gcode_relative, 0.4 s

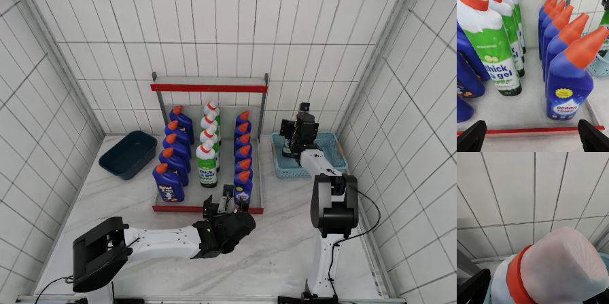R 630 -330 200, 93 -14 -33, -15 -99 0, 91. L 301 -44 163, 94 -1 -34, -4 -100 -7, 92. Camera -116 -57 900, 65 1 -76, 1 -100 0

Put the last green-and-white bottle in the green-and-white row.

T1 G91 G1 X-0.4 Y0.1 Z0.2 A0.4 B-0.1 C0.3 S87.6
T2 G91 G1 X-0.9 Y45.9 Z6.3 A-0.3 B-0.2 C-3.3 S85.4
